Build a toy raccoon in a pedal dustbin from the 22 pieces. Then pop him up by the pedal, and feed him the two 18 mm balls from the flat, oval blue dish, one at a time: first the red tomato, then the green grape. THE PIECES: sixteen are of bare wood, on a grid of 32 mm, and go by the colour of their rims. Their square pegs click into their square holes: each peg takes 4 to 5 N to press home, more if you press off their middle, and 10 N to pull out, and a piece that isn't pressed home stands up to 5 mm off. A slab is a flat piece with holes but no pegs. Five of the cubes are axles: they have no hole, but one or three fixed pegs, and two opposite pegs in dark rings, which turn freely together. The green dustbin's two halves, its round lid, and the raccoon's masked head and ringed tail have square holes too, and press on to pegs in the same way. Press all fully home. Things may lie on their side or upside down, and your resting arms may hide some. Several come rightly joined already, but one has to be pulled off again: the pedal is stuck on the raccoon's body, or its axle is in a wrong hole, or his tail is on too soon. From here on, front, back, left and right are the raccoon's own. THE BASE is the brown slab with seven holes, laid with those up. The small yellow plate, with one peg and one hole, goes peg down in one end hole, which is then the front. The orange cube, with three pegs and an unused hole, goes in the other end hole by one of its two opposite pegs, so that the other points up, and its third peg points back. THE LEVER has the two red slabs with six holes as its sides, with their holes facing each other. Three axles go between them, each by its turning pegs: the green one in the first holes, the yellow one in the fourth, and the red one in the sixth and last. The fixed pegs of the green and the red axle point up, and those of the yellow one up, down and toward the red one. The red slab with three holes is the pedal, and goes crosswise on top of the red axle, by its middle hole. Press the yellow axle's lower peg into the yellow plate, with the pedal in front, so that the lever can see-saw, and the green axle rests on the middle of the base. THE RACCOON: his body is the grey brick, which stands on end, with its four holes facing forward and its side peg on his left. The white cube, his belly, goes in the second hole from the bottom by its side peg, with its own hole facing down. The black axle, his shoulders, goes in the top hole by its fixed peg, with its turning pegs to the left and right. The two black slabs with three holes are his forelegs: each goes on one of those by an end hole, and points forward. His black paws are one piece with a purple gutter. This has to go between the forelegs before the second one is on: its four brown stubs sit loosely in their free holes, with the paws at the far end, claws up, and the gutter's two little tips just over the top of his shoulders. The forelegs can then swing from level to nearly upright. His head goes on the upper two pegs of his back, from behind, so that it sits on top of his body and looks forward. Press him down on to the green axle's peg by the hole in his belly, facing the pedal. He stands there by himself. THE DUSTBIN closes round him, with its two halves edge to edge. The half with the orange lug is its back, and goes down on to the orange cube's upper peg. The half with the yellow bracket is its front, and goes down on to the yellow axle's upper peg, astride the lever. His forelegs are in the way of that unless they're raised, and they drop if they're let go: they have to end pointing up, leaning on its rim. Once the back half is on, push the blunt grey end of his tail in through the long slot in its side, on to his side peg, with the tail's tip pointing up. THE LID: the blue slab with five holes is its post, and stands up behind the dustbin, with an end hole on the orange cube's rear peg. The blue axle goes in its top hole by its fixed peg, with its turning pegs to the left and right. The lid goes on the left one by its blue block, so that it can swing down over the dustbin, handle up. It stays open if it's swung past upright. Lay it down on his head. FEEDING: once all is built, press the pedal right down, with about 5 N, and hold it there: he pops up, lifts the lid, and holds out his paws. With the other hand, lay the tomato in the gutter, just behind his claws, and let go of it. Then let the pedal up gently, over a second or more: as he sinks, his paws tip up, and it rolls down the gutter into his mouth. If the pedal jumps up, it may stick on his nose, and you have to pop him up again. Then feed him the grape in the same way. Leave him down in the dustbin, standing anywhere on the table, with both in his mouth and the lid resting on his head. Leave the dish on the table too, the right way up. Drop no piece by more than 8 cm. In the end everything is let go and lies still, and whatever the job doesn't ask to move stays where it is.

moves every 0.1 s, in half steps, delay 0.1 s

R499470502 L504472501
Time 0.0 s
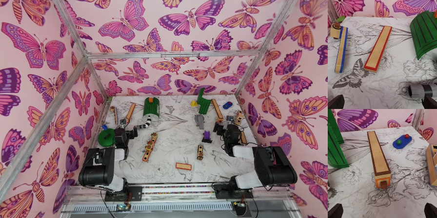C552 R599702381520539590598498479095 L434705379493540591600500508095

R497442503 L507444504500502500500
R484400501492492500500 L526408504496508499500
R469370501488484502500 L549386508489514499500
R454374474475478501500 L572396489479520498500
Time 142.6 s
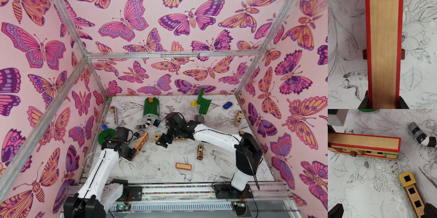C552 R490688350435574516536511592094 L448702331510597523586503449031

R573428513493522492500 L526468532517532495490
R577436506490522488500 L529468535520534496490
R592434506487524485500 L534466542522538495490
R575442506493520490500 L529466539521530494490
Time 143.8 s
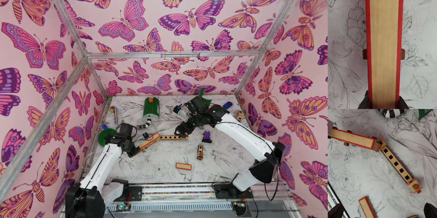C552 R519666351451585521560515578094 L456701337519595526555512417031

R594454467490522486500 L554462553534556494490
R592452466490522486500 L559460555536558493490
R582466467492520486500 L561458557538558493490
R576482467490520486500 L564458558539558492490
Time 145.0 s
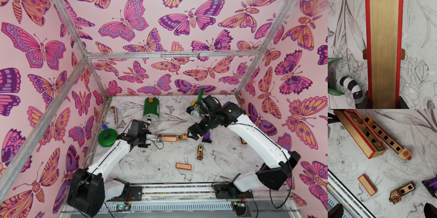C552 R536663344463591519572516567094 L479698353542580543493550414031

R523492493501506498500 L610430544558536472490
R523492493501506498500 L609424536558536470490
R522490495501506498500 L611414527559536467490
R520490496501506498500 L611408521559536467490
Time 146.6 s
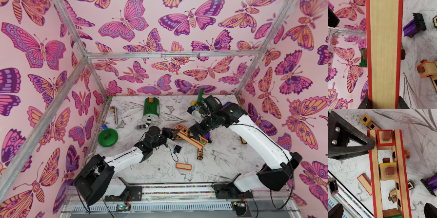C552 R537663344464591519573515566094 L519680352583528549487594468031

R511492496 L525436486523512480490
R510492497 L522438489521510481490
R504490499 L521440487521510481490
R502490499 L521442485521510481490
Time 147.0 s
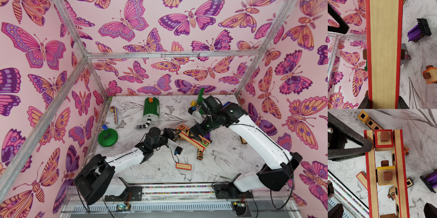C552 R538663343466592519574515565094 L521678350585523548489595472031

R501490502 L519446488519510482490
R501490502 L514448492518508484490
R501490502 L513450494516506485490
R501490502 L511452495514506485490
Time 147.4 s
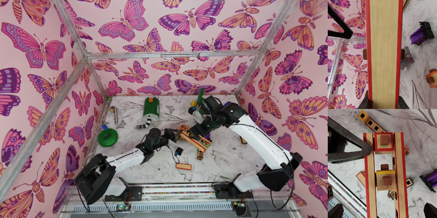C552 R538663343466592519574515565094 L522677349586521547490596475031

R501490502 L511452495514506485490
R501490502 L509452495514506485490
R500492500 L509454495514506485490
L509454495513506488490
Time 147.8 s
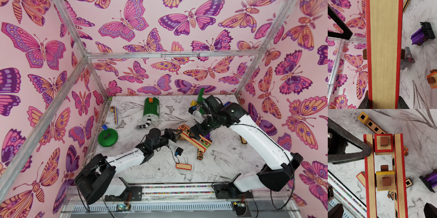C552 R538662343465592519575514565094 L522677349586520547491596475031

L509454495513506488490
L509454495513506488490
L509454495513506488490
L510454497513506488490
L510454497513506488490
L510456497513504488490
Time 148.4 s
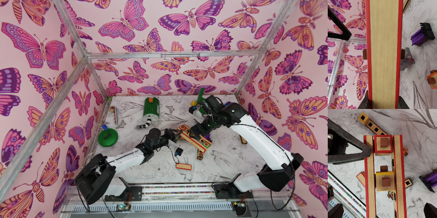C552 R538662343465592520575514565094 L522677349587520546491597476031

L508456500513504488490
L508456500513502488490
L508458500511502488490
L508458500511502488490
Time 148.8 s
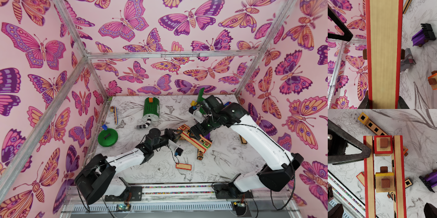C552 R538662343465592520575514565094 L523676349587519546491597476031

L506460500511502488490
L506460500511502488490
L506460500511502488490
L506460500511502488490
L506462500509502489490
L506464498510502491490
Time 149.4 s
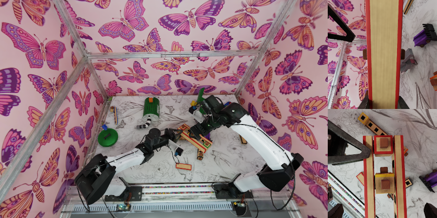C552 R538662343465592520575514565094 L523675349587518546492597478031

L506468498508502491490
L506470498508502491490
L504470499508502491490
L504470499508502491490
L504470499506502492490
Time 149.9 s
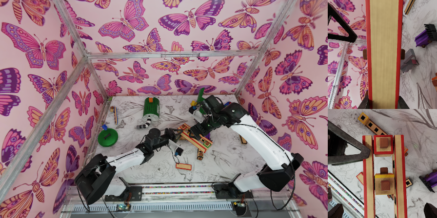C552 R538662343465592520575514565094 L523675349587517546493597478031

L504472499506502492490
L504472499506502492490
L504472499506502492490
L504472499506502492490
L504472499506502492490
L504474499506502494490
L504476499505502494490
L502480499503500495490
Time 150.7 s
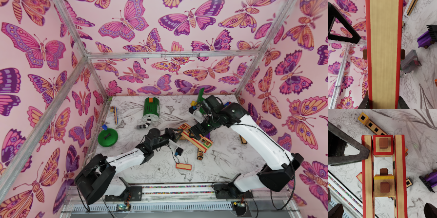C552 R538662343465592520575514565094 L523673349588515545494598480031

L502482501
L502482501
L502484501
L502484501
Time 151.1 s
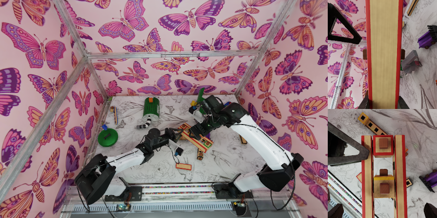C552 R538662343465592520575514565094 L523673349588514545494598480031

L501484502
L501486502
L501486502
L501486502
L501486502
L501486502
L501486502
L502486501
L501486502
L501486502
L501486502
L501488502
L501488502
L501488502
L501488502
L501488502
L501488502
L501490502
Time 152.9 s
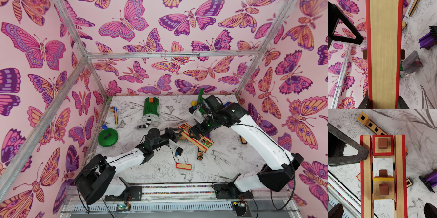C552 R538662343465592520575514565094 L523672349588513545495598480031

L501492502
L501494502
L501494502
L501494502
L501494502
L501494502
L501494502
L501494502
L501496502
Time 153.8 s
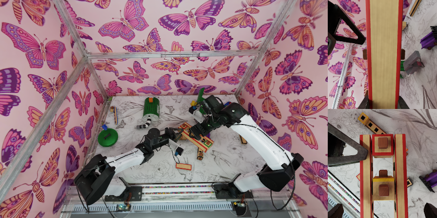C552 R538662343465592520575514565094 L523671349588513545496598481031

hold
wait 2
R492516502501498502500
R485530505501496504500
R480542508
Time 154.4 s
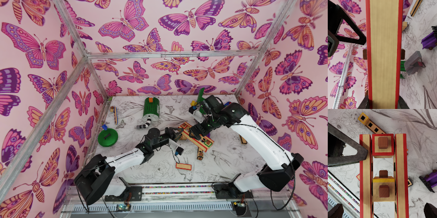C552 R538662343465592520575514565094 L524671349588512545496598481031

R478544511
R477536513502496506500
R476530511502496506500
R477528507499496504500
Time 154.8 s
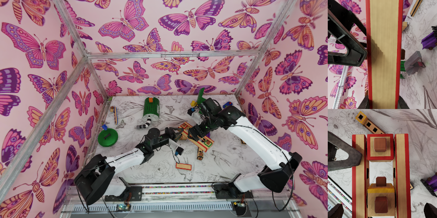C552 R537667345465591520575514565094 L524671349588512545496598481031

R478526505
R480526502
R480532502
R482534501
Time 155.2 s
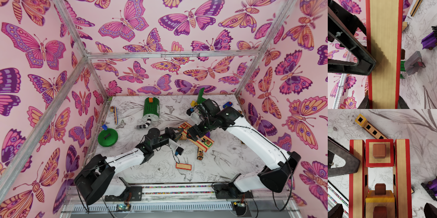C552 R536669346464591521574514565094 L524671349588512545496598481031

R482532501
R483528499
R483522499
R484522496
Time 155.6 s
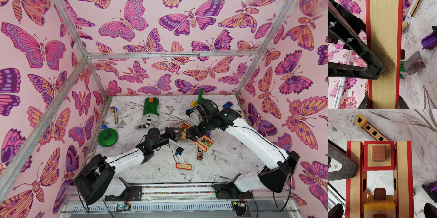C552 R535670346463590522574514566094 L524671349588512545496598481031

R486522496
R488522495
R489522497
R489522497
R489522497
R489522497
R489524497
R489522497
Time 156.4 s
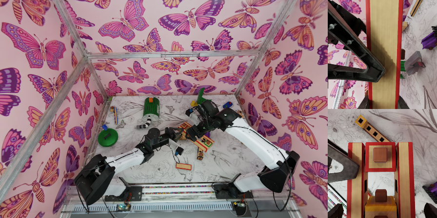C552 R535671346463590522574515566094 L524671349588512545496598481031

R491516499
R493510498
R493508498
R495508497
R495508497
R496508499
R496508499
R496508499
R496508499
R496508499
R496508499
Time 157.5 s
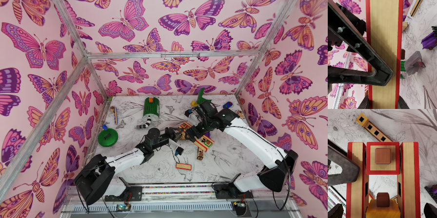C552 R534672346463591520573515566094 L524671349588512545496598481031

R498508499
R499504498
hold
hold
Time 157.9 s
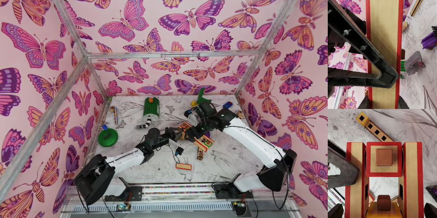C552 R534673346463591519573516566094 L524671349588512545496598481031

hold
R500500500500500500460
R500500500500500500460
R500500500500500500460
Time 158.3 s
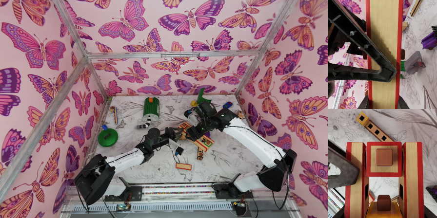C552 R534673346462591519573516566072 L524671349588512545496598481031

R502500501502500499460
R502500501502500499460
R502500501502500499460
hold
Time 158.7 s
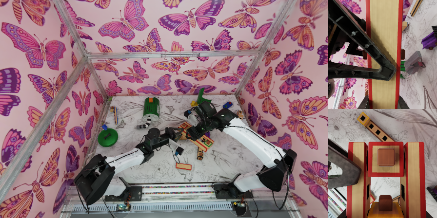C552 R533673346462591519573517566067 L524671349588513545496598481031

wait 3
L500500500502500499522
L500500500502500499522
L500500500500500500519
R499492502 L500508500
R499492502 L500510500
